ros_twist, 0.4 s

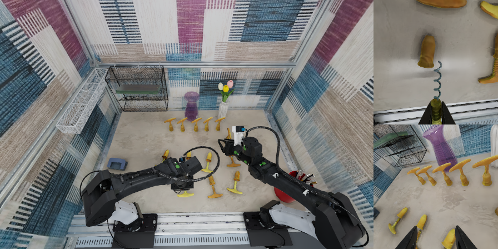R 330 -125 199, 79 50 -35, 33 -83 -46, 43. L 139 71 97, 9 -14 -99, 0 -99 14, 10. Camera -113 60 883, 63 0 -78, -1 -100 -1

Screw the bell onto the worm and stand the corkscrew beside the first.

right_twist: {linear: {x: -0.040, y: 0.031, z: -0.105}, angular: {x: 0.32, y: -0.22, z: 0.30}}
right_gripper: {position: 0.044}
left_twist: {linear: {x: 0.251, y: -0.086, z: 0.124}, angular: {x: -0.82, y: -0.32, z: 0.91}}
left_gripper: {position: 0.000}
